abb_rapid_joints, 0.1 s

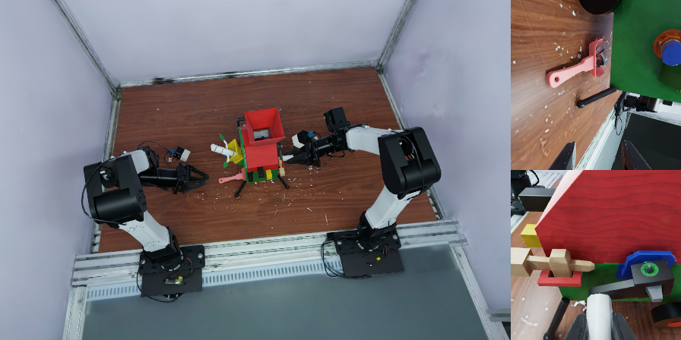R joints 11 96 47 -20 -67 -69, 267 -93 103, -5 93 -37, 100 6 2, 18. L joints 11 95 44 -56 63 18, 223 196 84, 4 -91 -42, 3 -42 91, 34. Camera -199 45 936, 46 -2 -89, -9 -100 -2
T_ROB_R: MoveAbsJ [11.3,95.8,47.2,-20.2,-67.3,-68.8], vmax, fine, tool0;
T_ROB_R: g_MoveTo 17.7;
T_ROB_L: MoveAbsJ [10.9,95.3,43.9,-56.0,63.1,18.4], vmax, fine, tool0;
T_ROB_L: g_MoveTo 33.8;

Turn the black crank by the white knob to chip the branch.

T_ROB_R: MoveAbsJ [10.7,98.5,46.8,-16.4,-68.9,-67.3], vmax, fine, tool0;
T_ROB_R: g_MoveTo 12.1;
T_ROB_L: g_MoveTo 34.1;
